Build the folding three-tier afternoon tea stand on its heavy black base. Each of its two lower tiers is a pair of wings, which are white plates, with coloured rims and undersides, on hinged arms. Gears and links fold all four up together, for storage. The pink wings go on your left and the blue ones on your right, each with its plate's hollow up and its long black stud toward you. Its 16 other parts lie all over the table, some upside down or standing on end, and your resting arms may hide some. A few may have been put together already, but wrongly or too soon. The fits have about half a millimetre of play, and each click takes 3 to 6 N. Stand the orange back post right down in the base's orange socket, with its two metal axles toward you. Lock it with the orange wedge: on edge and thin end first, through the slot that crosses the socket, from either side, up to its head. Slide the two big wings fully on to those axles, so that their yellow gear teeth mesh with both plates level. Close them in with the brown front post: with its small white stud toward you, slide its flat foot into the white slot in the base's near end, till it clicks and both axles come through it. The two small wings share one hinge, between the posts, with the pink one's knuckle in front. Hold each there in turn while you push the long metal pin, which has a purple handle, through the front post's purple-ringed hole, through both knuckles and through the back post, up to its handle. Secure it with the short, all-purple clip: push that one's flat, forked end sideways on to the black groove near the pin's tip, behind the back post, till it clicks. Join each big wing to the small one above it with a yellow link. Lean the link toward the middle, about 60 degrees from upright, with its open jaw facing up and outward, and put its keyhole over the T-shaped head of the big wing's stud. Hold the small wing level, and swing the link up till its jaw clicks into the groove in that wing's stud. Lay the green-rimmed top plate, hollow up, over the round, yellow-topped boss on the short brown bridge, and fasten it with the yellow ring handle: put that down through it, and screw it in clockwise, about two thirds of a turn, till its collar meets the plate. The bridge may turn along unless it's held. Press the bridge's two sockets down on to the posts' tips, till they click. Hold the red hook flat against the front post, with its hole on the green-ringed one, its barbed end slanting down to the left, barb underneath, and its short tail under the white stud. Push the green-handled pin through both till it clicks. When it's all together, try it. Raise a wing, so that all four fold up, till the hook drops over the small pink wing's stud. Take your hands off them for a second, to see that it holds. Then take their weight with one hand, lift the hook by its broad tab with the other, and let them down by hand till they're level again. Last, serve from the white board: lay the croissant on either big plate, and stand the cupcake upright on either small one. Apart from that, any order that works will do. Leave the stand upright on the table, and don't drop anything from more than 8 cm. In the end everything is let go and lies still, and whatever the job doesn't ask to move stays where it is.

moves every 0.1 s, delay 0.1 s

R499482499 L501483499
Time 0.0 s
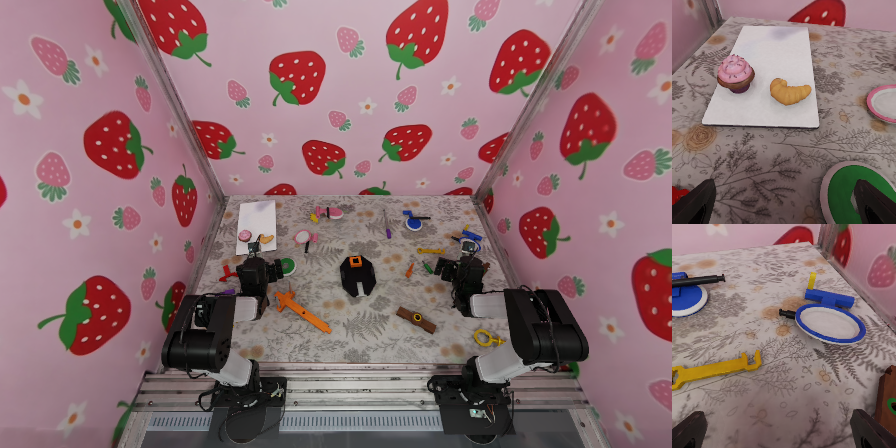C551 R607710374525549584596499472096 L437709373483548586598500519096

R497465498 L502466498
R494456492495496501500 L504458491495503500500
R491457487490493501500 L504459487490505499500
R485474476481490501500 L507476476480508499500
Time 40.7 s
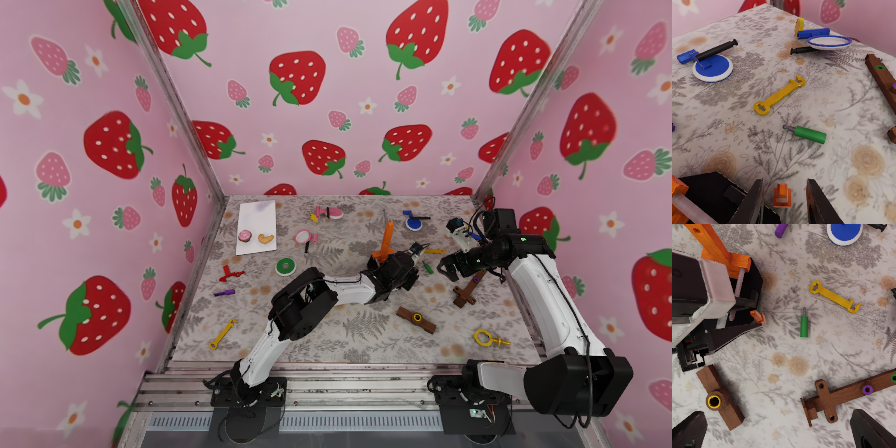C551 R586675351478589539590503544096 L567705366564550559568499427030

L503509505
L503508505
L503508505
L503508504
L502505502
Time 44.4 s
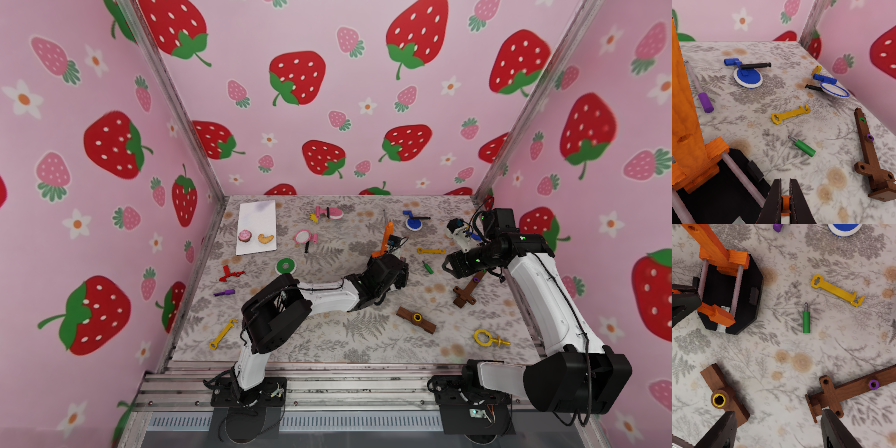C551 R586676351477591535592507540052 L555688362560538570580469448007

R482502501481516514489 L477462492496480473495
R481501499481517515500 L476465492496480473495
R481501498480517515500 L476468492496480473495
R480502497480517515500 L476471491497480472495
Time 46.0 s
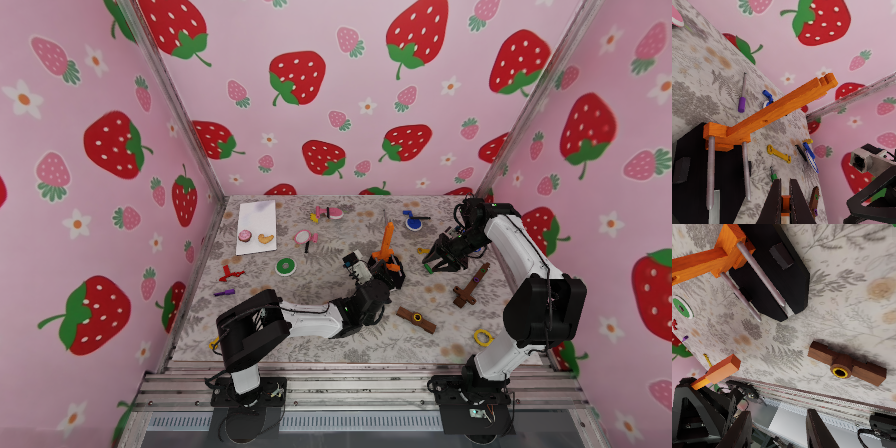C551 R570681352443582496574549454037 L537679354537519591559420493007

R481498501478518516500
R481499501478518516500
R482502500477518516500 L501502500
R482503500476518516500 L501502500
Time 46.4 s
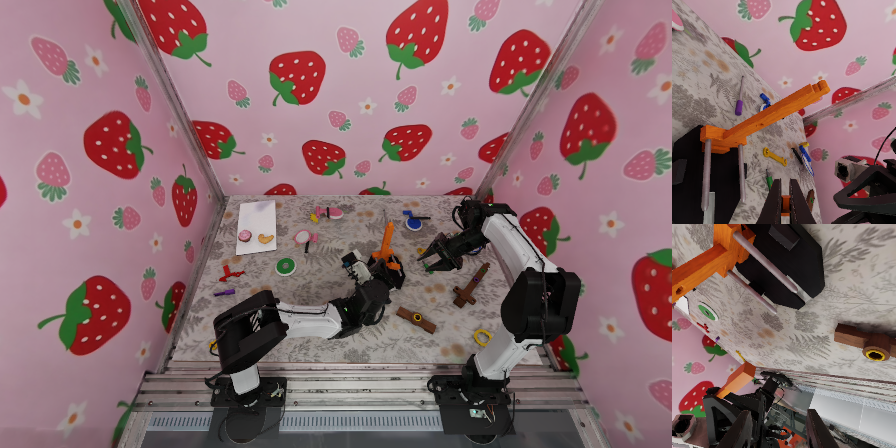C551 R566681353432573493559548435037 L536678354536518592558419493007

R482503501476518516500
R482503503477518517500
R481502503477518517500
R481502503478517516500
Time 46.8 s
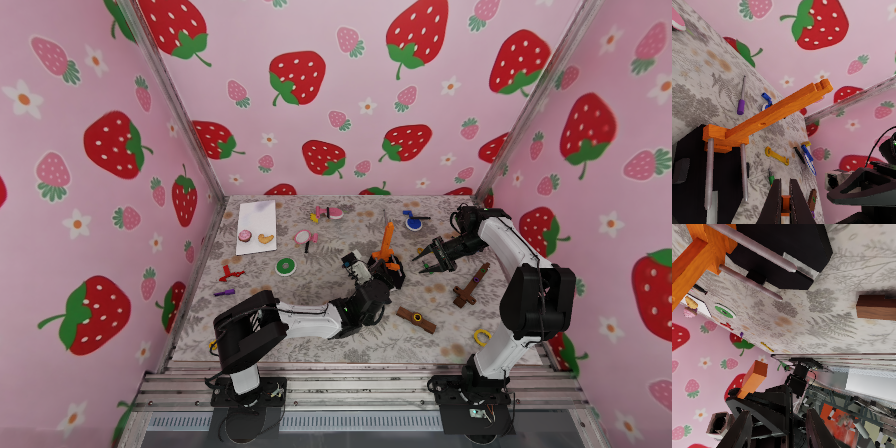C551 R562682352422563492540539417037 L536678354536518592559420493007

R485501504483513513500
R486500504485511512500
R487499504485512512500
R487500503485511512500
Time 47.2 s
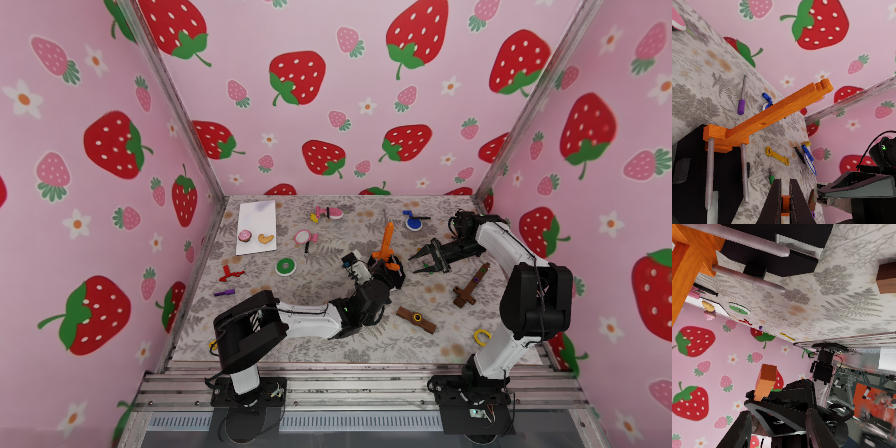C551 R559683353416553494525530408037 L536678354536518592559420493007

R487499502485512512500
R486496503485512513500
R487494502488510511500
R489491503493506509500
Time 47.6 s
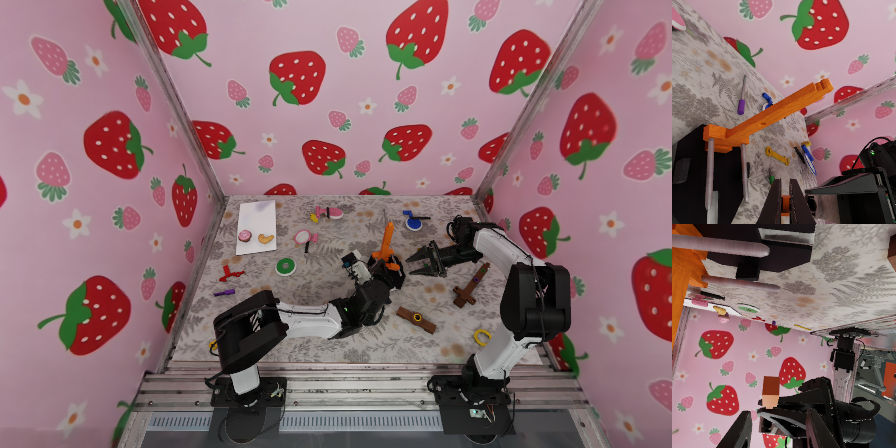C551 R557686353411546498511517402037 L536678354536518592559420493007

R492490502496503507500
R493491501498501506500
R494492499498500505500
R494493498499500504500
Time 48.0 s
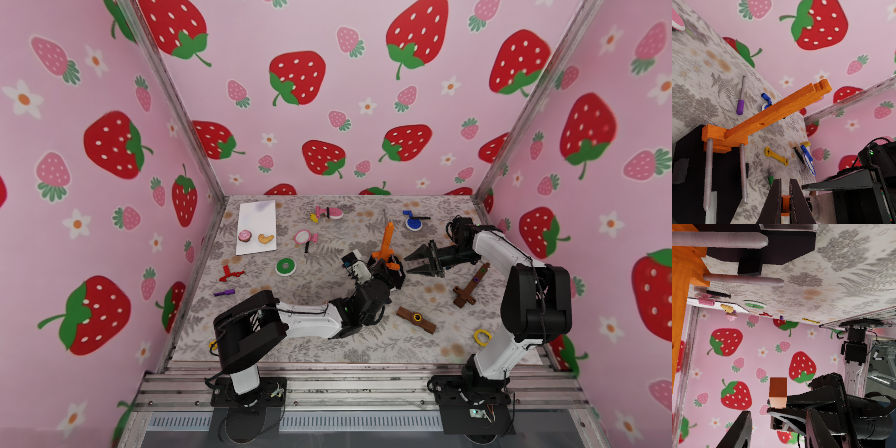C551 R556685355409543500506514401037 L536678354536518592559420493007

R495495498499500503500
R497496498
R499498499
hold
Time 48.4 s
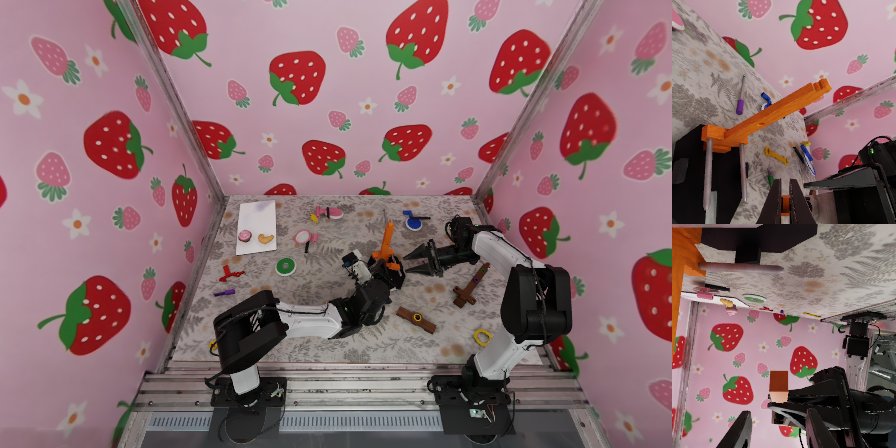C551 R554683354408540500506513401037 L537678354536518592559420493007

hold
hold
R495504500500499500500
R491507500501498500500
R490507501
